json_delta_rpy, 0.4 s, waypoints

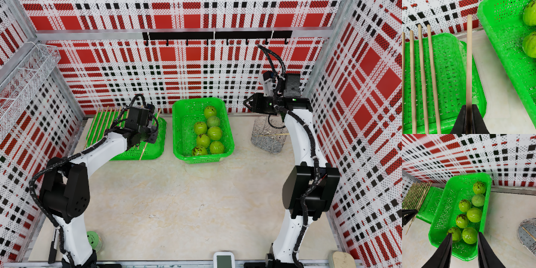R 521 -252 304, 67 53 -53, 30 -84 -46, 30. L 515 148 155, 71 -10 -70, -24 -97 -10, 6. Camera -125 -70 903, 64 0 -77, -1 -100 -1

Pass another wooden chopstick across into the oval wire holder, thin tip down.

{"right": {"position": {"x": -40.4, "y": 115.1, "z": 37.2}, "rotation": {"roll": 13.7, "pitch": 10.9, "yaw": 7.7}}, "left": {"position": {"x": -51.5, "y": -56.4, "z": 82.2}, "rotation": {"roll": 5.2, "pitch": -21.9, "yaw": -20.1}, "grip": 0.00}}
